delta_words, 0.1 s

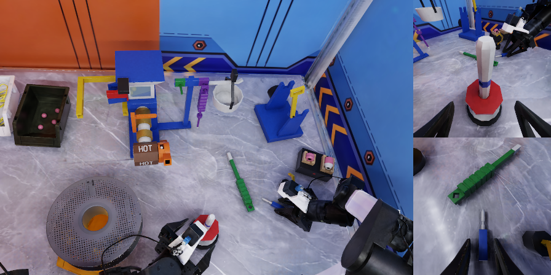R 331 829 281, -63 71 31, 44 0 90, 33. L 83 756 174, 63 37 68, 73 0 -68, 86. Camera 847, 12 85 51, 99 -14 0

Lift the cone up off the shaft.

R right 0 tipaway 0 open 1 L right 7 down 11 away 12 ccw 1 open 1
